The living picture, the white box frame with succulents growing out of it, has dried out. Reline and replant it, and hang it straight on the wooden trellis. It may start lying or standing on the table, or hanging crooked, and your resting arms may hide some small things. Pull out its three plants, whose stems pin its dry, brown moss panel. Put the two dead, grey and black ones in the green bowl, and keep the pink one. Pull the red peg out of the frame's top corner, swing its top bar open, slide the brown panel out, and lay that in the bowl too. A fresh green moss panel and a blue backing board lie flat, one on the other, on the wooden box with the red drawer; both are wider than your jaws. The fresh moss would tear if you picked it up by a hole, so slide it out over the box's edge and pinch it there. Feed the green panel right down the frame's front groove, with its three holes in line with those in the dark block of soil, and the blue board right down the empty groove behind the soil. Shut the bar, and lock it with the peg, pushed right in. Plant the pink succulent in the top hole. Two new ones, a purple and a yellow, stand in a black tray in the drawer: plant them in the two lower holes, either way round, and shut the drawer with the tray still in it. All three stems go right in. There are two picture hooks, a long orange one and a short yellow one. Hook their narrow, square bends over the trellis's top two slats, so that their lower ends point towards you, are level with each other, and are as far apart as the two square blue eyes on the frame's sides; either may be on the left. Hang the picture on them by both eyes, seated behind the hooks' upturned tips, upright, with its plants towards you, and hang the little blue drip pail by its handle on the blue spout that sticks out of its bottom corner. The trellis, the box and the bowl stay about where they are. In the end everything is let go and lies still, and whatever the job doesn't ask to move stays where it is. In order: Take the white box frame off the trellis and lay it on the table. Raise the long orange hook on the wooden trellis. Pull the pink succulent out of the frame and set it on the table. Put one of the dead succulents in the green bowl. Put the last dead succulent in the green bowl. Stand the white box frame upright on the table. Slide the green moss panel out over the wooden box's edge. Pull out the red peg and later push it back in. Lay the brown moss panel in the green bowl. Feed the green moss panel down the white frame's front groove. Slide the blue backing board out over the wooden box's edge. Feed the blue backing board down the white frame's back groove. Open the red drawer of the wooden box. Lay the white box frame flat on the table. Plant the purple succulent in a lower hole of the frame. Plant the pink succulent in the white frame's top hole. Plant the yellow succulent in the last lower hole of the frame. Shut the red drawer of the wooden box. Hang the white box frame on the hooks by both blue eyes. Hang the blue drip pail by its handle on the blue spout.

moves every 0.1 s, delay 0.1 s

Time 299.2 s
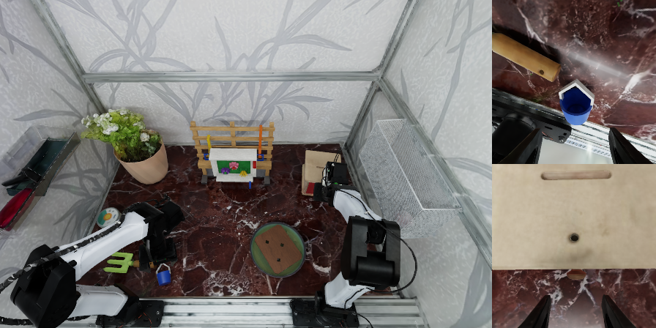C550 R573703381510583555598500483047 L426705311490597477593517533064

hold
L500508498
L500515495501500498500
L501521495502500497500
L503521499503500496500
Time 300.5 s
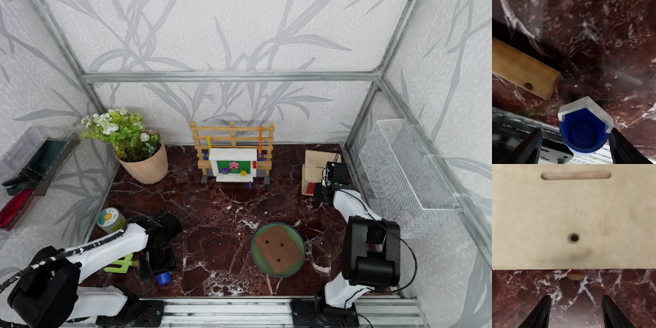C550 R573703381510583555598500483047 L424716306493597477593515534064

L504509504
L505506504
L505504504
L504503504
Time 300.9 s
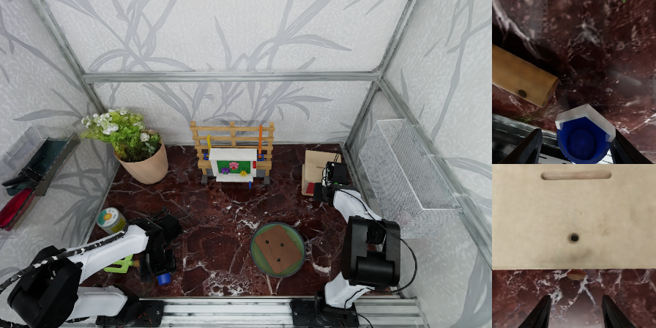C550 R573703381510583555598500483047 L424718306493597478593514534064

L504503503
L503503503
L503503503
L502502502
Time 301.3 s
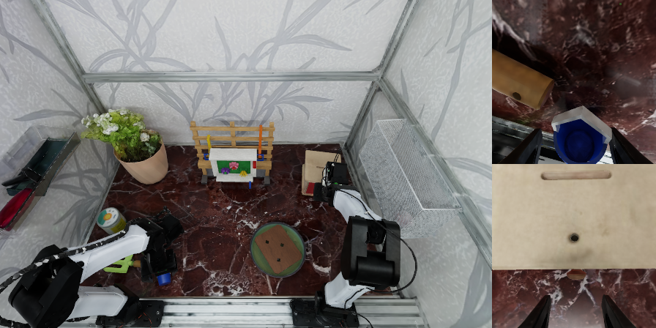C550 R573703381510583555598500483047 L425718307493597478593514533064

L501501501
hold
hold
hold
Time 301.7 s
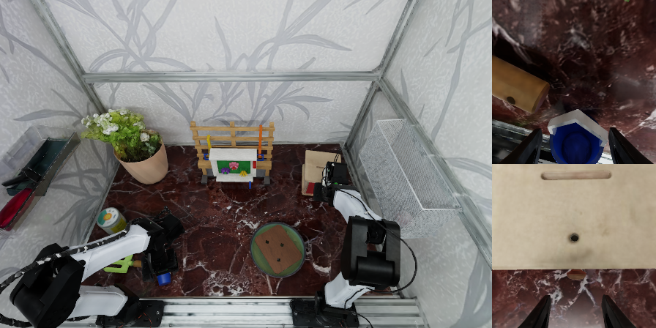C550 R573703381510583555598500483047 L425719307494598479593513533064

L500500500499500500460
L500500500499500500460
L500499500500500500460
L500499500500500500460
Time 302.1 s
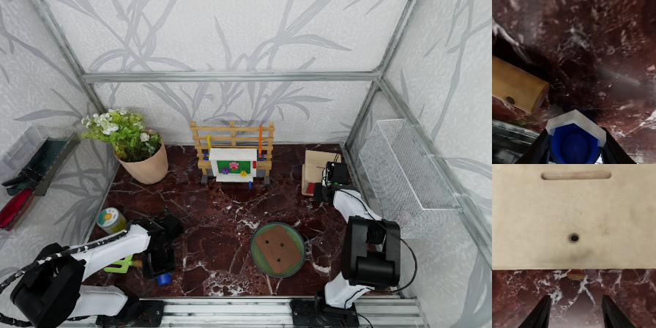C550 R573703381510583555598500483047 L425719307494597478593513533045

L500499500500500500460
L500499500500500500460
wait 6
L500490501
L500480503
L504471514504502501490
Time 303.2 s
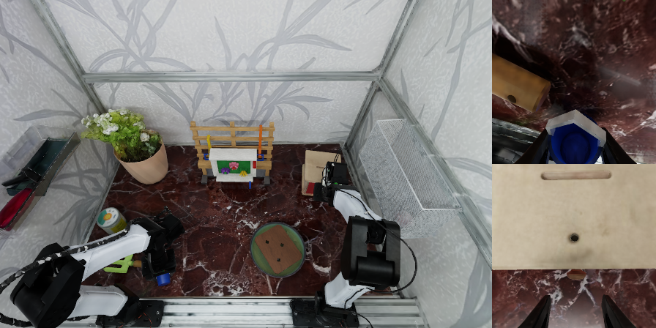C550 R573703381510583555598500483047 L425716307493597478593514533045

L508466525508504502490
L510475534513507505490
L510486539515509507490
L507496534513508508490
